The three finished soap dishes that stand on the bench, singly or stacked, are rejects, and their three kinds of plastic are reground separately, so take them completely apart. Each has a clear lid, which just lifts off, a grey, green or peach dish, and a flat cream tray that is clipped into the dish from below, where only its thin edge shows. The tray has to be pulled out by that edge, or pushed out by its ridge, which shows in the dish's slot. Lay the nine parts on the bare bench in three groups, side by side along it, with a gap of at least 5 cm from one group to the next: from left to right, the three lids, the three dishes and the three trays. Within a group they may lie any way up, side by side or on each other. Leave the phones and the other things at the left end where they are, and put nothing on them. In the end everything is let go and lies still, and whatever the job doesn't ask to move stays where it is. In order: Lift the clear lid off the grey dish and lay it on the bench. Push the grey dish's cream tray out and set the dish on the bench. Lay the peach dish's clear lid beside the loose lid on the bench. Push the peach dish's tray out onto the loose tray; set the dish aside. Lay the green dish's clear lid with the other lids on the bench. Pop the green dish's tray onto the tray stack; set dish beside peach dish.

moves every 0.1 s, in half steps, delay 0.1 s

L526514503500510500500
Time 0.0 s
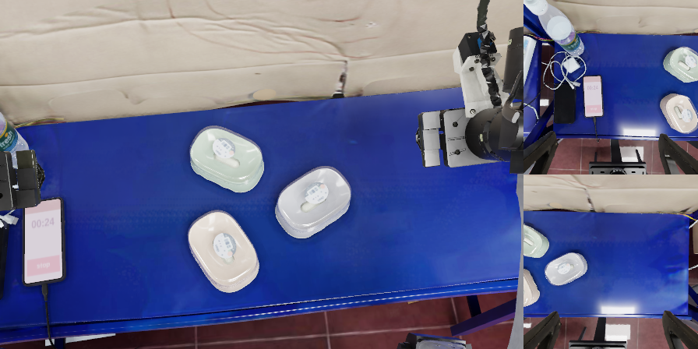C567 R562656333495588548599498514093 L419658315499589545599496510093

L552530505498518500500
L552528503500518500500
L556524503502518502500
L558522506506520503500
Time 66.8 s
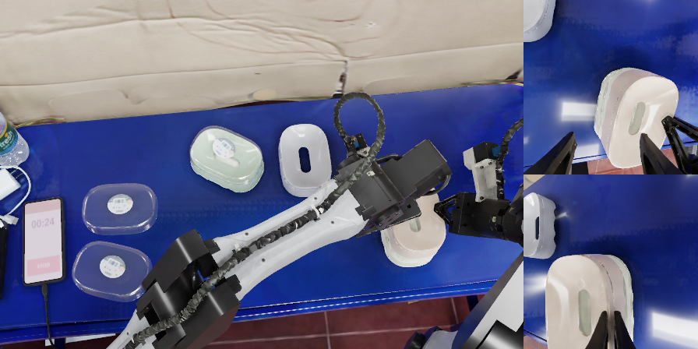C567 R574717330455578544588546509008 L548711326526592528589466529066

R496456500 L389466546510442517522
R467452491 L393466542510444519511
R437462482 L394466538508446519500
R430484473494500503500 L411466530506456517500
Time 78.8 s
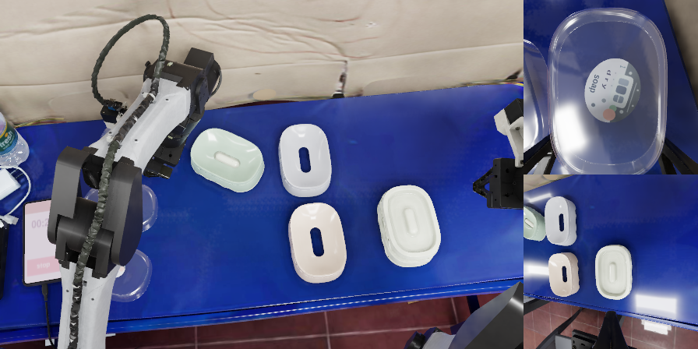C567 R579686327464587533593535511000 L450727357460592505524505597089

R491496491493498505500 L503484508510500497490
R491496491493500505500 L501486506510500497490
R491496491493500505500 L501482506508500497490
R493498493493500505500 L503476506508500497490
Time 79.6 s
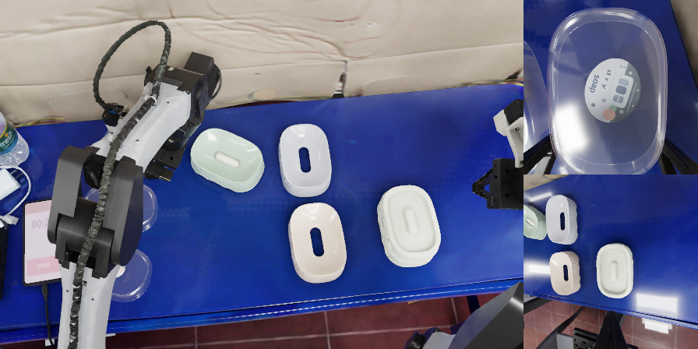C567 R578686327463587532593536511000 L450729357461592507525504597089

R494498495496500504500 L501472506508500497490
R494498495496500504500 L501472506508500497490
R494498495496500504500 L501472506508500497490
R494498495 L502472504508500497490
R496500498 L502472504506500499490
L502472504506500499490
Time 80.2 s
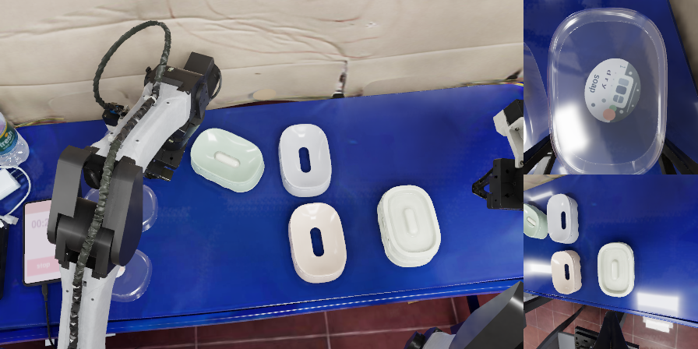C567 R578686326462587531593536510000 L450729357461592507525503597089

L502472504506500499490
L502472504506500499490
L502472504506500499490
L502472504506500499490
L502472504506500499490
L502474504506500499490
L502480504
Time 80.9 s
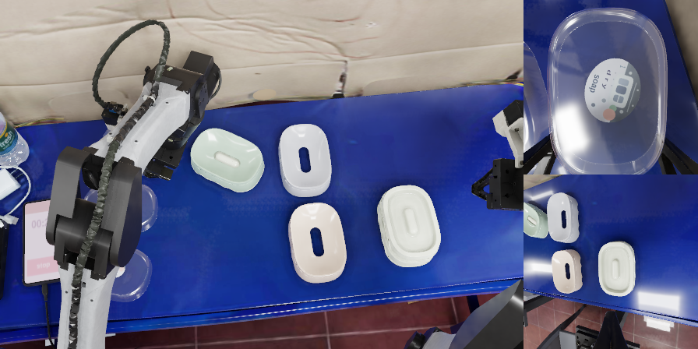C567 R578686326462587530592537510000 L450728357461592508525502597089

L500490502
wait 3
L500512498
L500526498
L500534500
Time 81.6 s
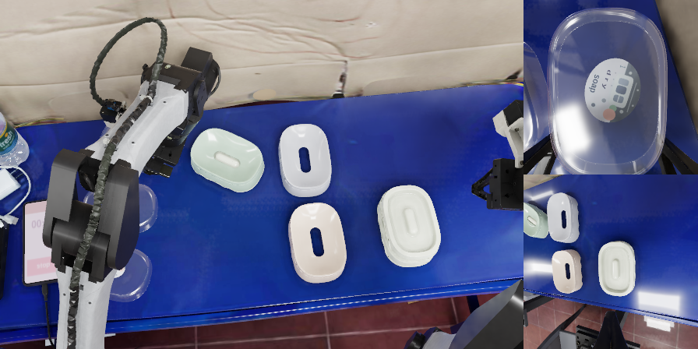C567 R578686326462587530592537510000 L450726358462592510525500597089

L500540500
L502532502
L500528500
L500524500498500500514
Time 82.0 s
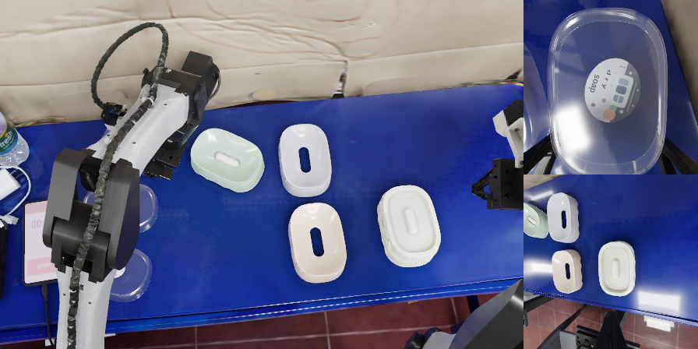C567 R578686326462587530592537510000 L450728358462592511525499597089

L500524498498500500506
L500522498498500500505
L500524498
L500522498
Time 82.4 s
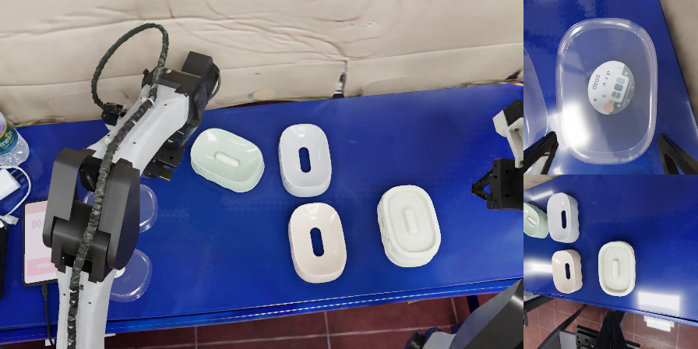C567 R578686326462587530592537510000 L450728358462592511525499597093

L500522496
L498522496
L498522496
L509498495
L519474492
L538444486500502500500
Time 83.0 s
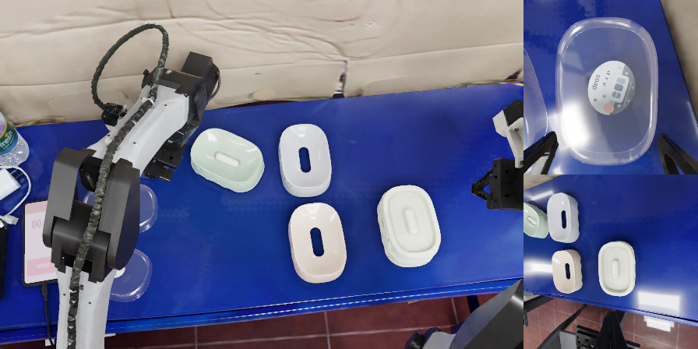C567 R578686326462587530592537510000 L450728358462592511525499597093

L552422479506502501500
L568430462516508500477
L573442451524510498477
L561466454526510497487
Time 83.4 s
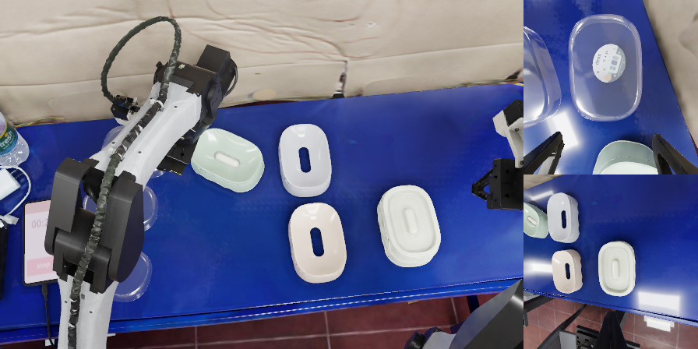C567 R578686326462587530592537510000 L458718355463591516529495595076

L562480464533510495475
L567486472537510492475
L562490480535508491487
L570484483539508490500
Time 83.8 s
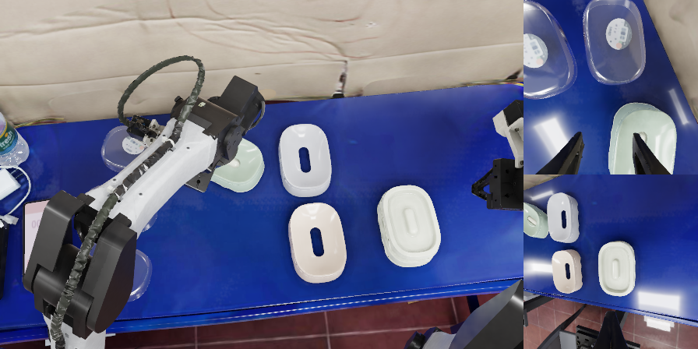C567 R578686326462587530592537510000 L467713345465589531537483591046

L570484487539508488500
L562488484535508487500
L547490494527504489500
L533506507525502488500
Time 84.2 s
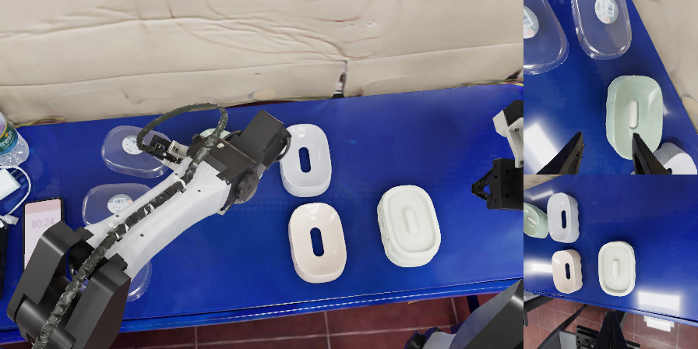C567 R578686326462587530592537510000 L477710340472584546543468584046

L527522513523502490500
L521532510521502492500
L521520514517502492500
L520512518515502491500
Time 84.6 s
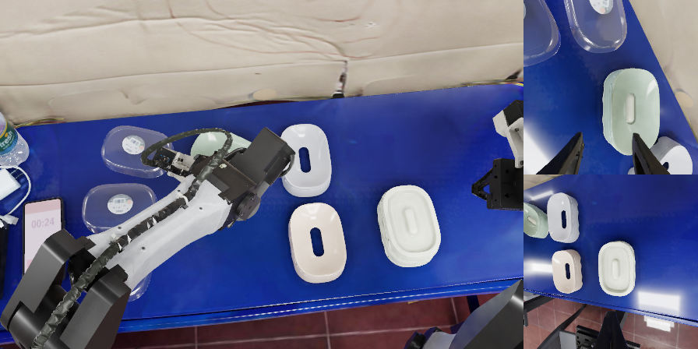C567 R578686326462587530592537510000 L478713339474581553544461581046

L514508519513500493500
L506514517509500495500
L503518514504502496500
L503522512
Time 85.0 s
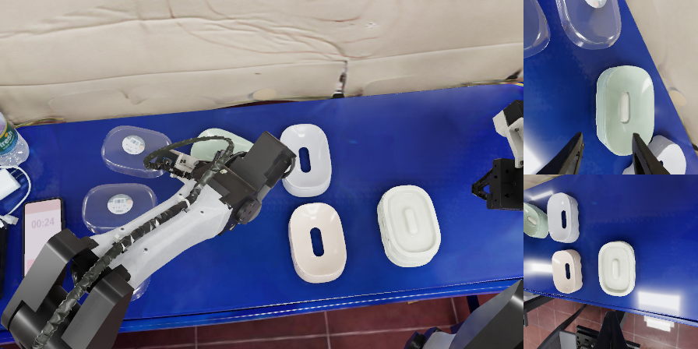C567 R578686326462587530592537510000 L480714341476579557543456579046

L501524512
L501522510
L503522506
L504520504
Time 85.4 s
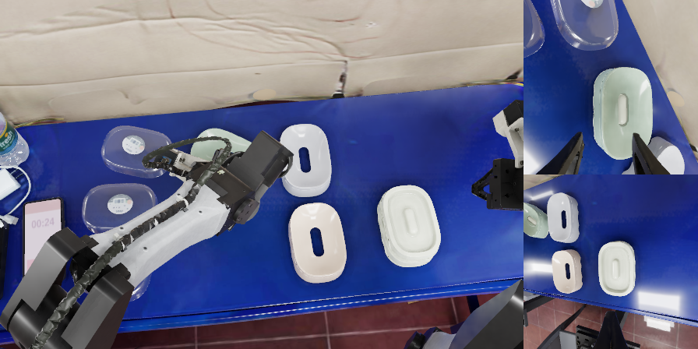C567 R578686326462587530592537510000 L479714342477578558543455578046

L504522502
L504522502
L504522502
L504522500
L504522502
L502520500
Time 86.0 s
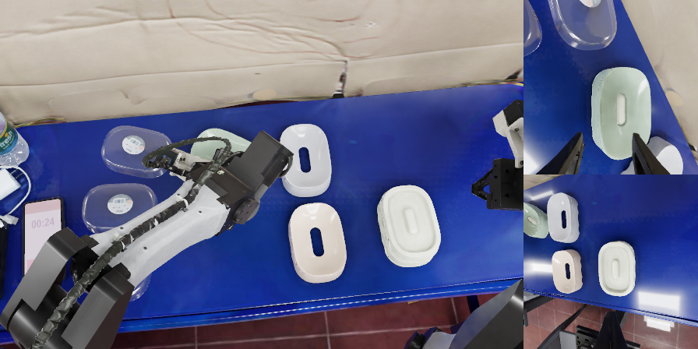C567 R578686326462587530592537510000 L480714343477578558543454578046

L502520500
L502520500
L502520500
L502518500
L502518500
L502520500
L502520500
L502520500
L502520500
L502520500
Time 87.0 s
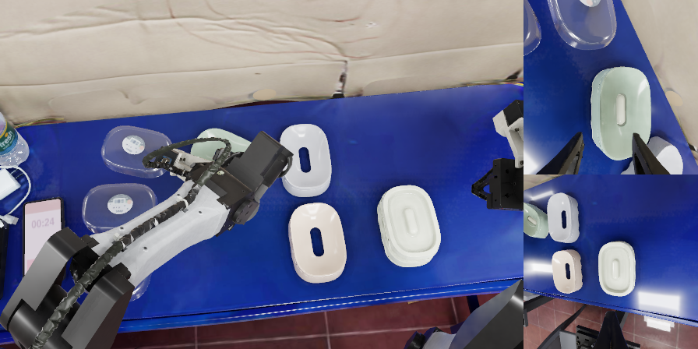C567 R578686326462587530592537510000 L480715343477578559543454578046

L502518500
L502516498
L502510498
L504506498
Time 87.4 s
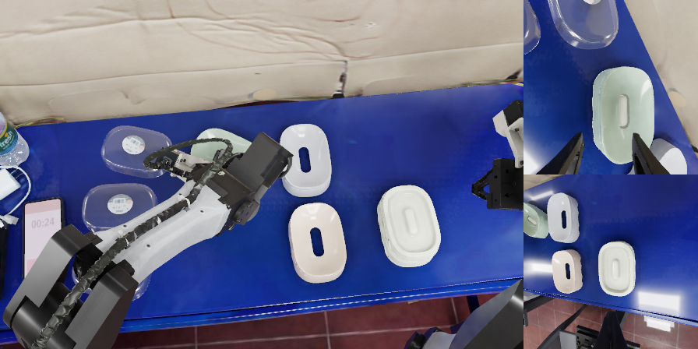C567 R578686326462587530592537510000 L479716343477578558544455578046

L504506498
L504506498
L500518504
L497530510
L493542513498502500500
L492546517
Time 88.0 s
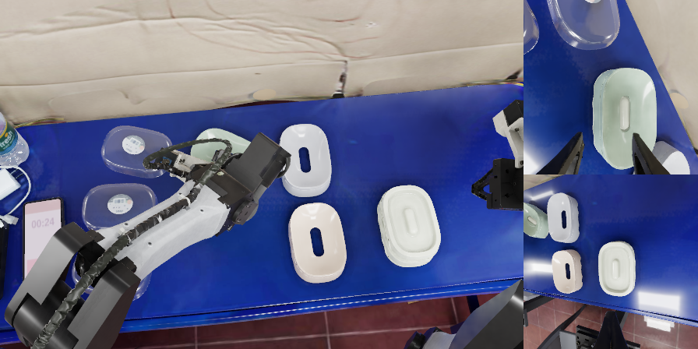C567 R578686326462587530592537510000 L479718344476578558543455578046

L494542520
L496538524500504496500
L498532520502504496500
L500528518502504496500
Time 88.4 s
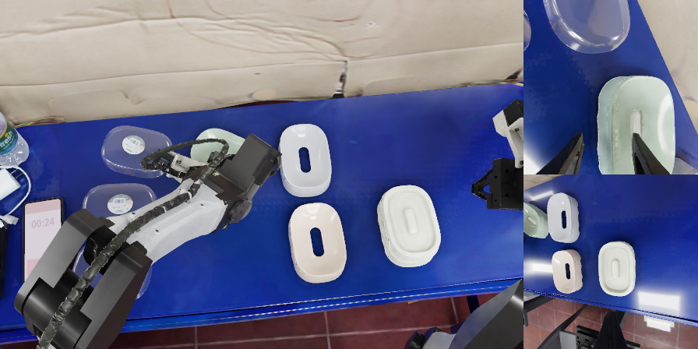C567 R578686326462587530592537510000 L476725346476578557544456578046

L505516511
L507508509
L508504505500504496461
L506504503498502498461
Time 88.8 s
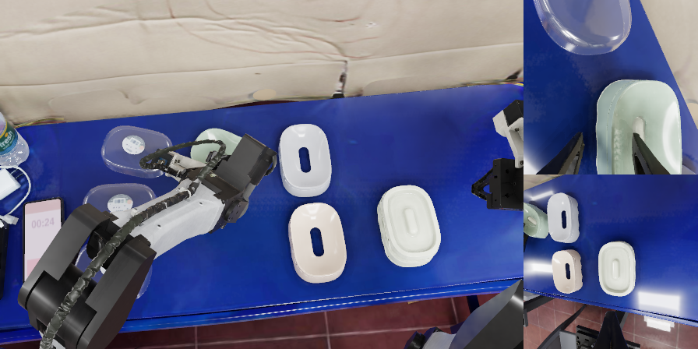C567 R578686326462587530592537510000 L475727348477578559544455577035

L506504501498502498482
L503508494496502500491
L503508494496502500492
L503508494496502500492
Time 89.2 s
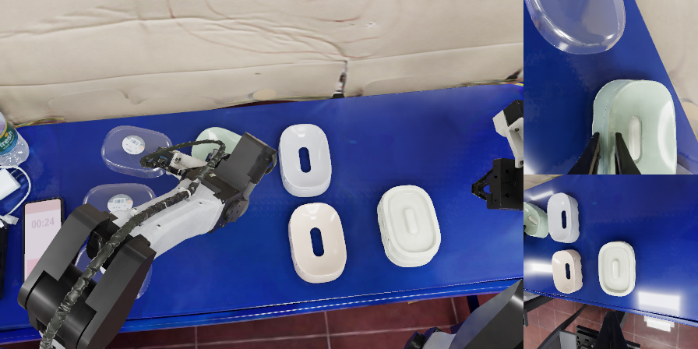C567 R578686326462587530592537510000 L476727349478577560544453576016

L501508494
L501508494
L501508494
L501508492
L501504492
L501500494
L501496494
L503492494
L503488494
L503486494
L503482494
L503478494
L505452494
L505430494
L527414491498510498495
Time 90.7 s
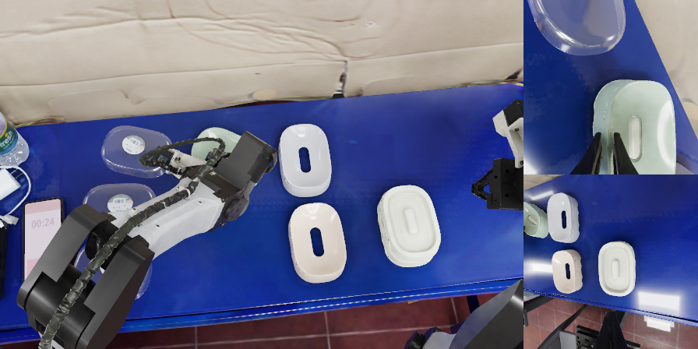C567 R578686326462587530592537510000 L476726348477578558545455577012

L551402489502516496500
L561408490504520496500
L578426483504526496500
L587446478502528496490
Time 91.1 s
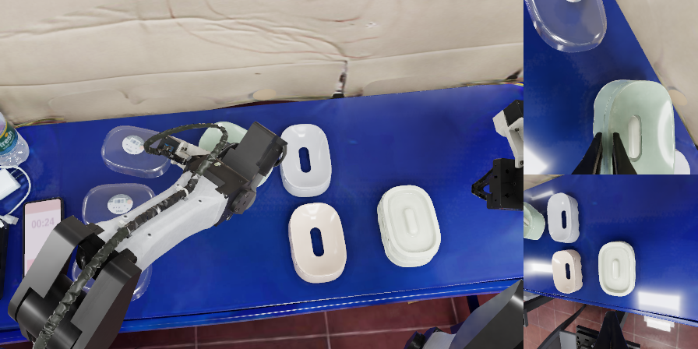C567 R578686326462587530592537510000 L481716347480579558550457575012

L593454477502530496490
L576458485505524494490
L578464487505524494490
L582472486505526494490
